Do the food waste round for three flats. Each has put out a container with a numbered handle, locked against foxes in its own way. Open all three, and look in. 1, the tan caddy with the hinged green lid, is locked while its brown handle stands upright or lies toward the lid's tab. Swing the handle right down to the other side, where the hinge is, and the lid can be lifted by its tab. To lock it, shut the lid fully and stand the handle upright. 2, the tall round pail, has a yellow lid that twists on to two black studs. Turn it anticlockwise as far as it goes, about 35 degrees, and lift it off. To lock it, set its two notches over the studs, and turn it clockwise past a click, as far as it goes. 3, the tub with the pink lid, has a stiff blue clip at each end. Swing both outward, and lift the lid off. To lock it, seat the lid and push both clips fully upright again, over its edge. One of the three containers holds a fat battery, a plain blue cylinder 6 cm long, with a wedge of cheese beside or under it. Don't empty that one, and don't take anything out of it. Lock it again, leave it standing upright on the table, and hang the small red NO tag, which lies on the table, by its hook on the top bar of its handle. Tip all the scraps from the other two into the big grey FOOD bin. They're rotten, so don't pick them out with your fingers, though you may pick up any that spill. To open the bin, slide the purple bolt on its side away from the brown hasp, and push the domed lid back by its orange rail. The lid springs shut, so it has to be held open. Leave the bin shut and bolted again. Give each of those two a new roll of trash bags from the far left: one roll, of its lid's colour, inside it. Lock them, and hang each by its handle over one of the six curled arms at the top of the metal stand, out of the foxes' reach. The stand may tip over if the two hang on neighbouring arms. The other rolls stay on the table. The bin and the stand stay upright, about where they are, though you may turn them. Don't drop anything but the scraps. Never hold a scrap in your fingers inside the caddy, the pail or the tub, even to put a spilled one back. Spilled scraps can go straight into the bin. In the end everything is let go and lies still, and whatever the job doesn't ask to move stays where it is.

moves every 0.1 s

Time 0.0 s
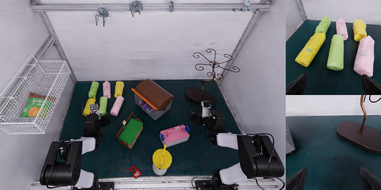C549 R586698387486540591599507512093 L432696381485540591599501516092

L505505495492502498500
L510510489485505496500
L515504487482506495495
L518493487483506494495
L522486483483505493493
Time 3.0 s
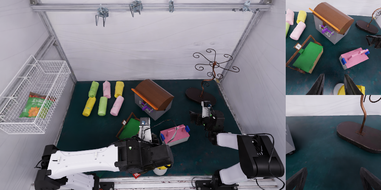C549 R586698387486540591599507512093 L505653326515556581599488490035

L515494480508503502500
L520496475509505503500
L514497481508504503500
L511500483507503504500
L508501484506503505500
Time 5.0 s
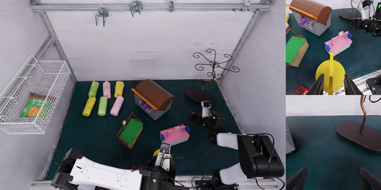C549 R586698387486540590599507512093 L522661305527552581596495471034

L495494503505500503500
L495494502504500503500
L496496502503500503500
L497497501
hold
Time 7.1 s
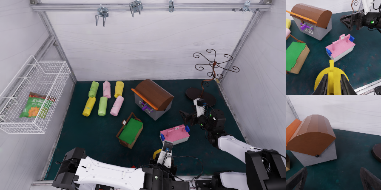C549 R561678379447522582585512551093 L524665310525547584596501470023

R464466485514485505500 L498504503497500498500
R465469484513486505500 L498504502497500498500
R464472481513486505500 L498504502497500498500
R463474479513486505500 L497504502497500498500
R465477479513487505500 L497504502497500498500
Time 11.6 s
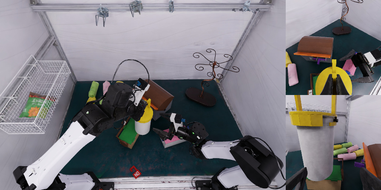C549 R517666351410488543543499590093 L503628349557552564574502433007

L522493523508502491494
L519492518507502492494
L516490514506502493494
L514490512506502493494
L513491511505502494494
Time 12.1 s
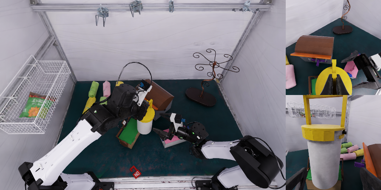C549 R517666351410488543543499590093 L505632353556552564574502433007

L513492510504502495494
L512491510504502495494
L512492510504502495494
L512494509504501495494
L512493509504502495494
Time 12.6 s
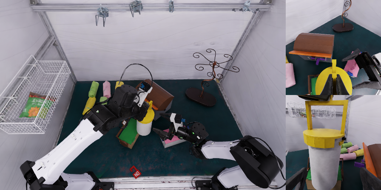C549 R517666351410488543543499590093 L505636353555555563574502433007

L512489509505502494494
L512485509506502494494
L512484509506502494494
L512484509506502493494
L512484509506501493494
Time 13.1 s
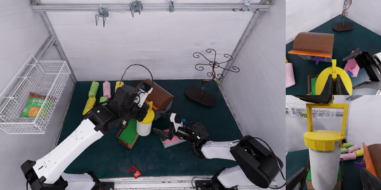C549 R517666351410488543543499590093 L505637353555555562574502433007

L511484508505501494494
L509486506505501495494
L506488504504501496494
L504489502503501496494
L502491501502500498494
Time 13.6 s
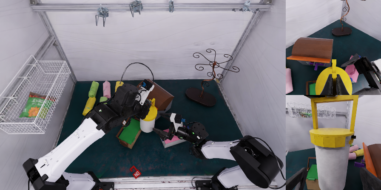C549 R517666351410488543543499590093 L508634356559550564573501432007

L500495500
L499496499
L499497499
L499497499
hold
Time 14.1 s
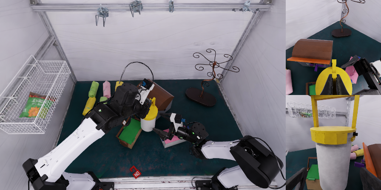C549 R517666351410488543543499590093 L508633356559549564573501432007

hold
hold
L499502499
L499502500
L499502500
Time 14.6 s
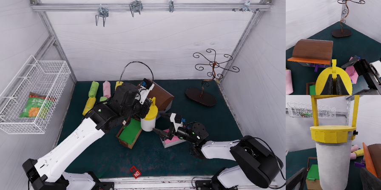C549 R517666351410488543543499590093 L508632356559549564573501432007

L499502500
L499502500
hold
hold
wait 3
R492499505500501499500
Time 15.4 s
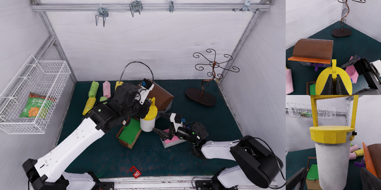C549 R517666351410489543543499590093 L508633356559549564573501432007

R485498511
R479495514
R478489516
R479486514503502501500
R480487513503502501500
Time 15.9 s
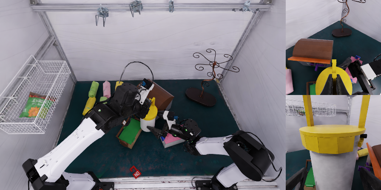C549 R509666355410491542543500590093 L508633356559549564573501432007

R481487511503501501500
R482486510503501501500
R488487507503501501500
R494490505
R498493504
